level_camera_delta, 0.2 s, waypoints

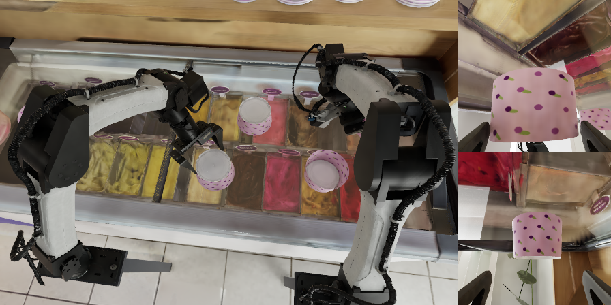R 328 635 386, 67 74 4, -5 -1 100, 94. L -95 664 279, 39 82 -41, 72 0 69, 94. Camera 730, -5 91 41, 100 5 0

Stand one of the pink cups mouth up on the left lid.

R501501500500500501500 L504500496501501500500
